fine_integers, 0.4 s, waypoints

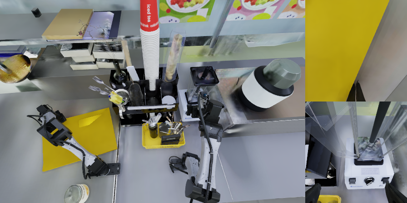R 278 -322 318, 83 -2 -56, -2 -100 1, 92. L 401 666 13, 40 21 -89, 73 52 45, 0. Camera -85 -48 974, 53 -3 -85, -6 -100 -1
27772,-32223,31792,27639,-257,14598,9180,40123,66627,1341,13127,24973,5611,0

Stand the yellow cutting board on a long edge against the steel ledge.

27773,-32223,31793,27633,-264,14617,9180,36458,67812,0,12617,26069,5374,0
